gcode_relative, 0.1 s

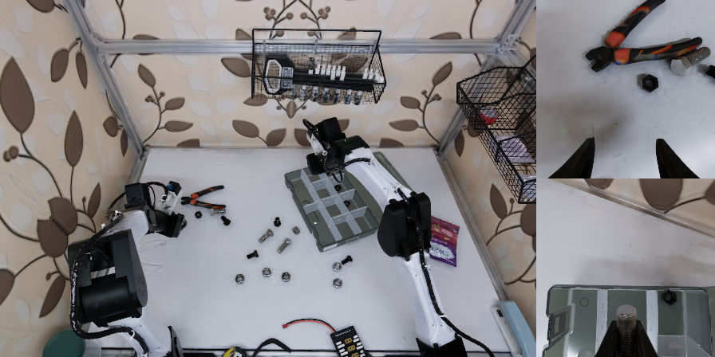R 574 -76 94, 51 20 -84, 36 -93 -1, 15. L 384 361 55, 52 -19 -84, -35 -94 0, 54. Camera -121 64 881, 63 2 -78, 1 -100 -1

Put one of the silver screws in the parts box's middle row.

T1 G91 G1 X1.3 Y0.1 Z-9.3 A0.0 B0.0 C0.0 S0.0
T2 G91 G1 X0.0 Y0.0 Z0.0 A0.0 B0.0 C0.0 S54.1
